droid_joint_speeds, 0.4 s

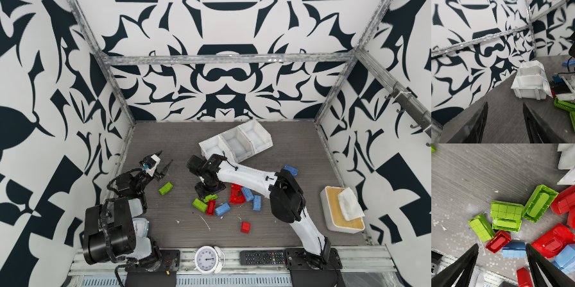R joints 58 130 113 -67 0 30, 246 91 79, 4 9 -99, 47 -88 -6, 73. L joints 18 83 19 70 56 15, 347 271 212, 79 -61 4, -57 -75 -33, 57. Camera -97 63 884, 61 0 -79, -1 -100 -1

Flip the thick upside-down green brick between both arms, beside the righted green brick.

[0.00, 0.11, 0.12, -0.03, 0.01, 0.09, 0.20, 0.00, 0.00, 0.00, 0.00, 0.00, 0.00, 0.39]
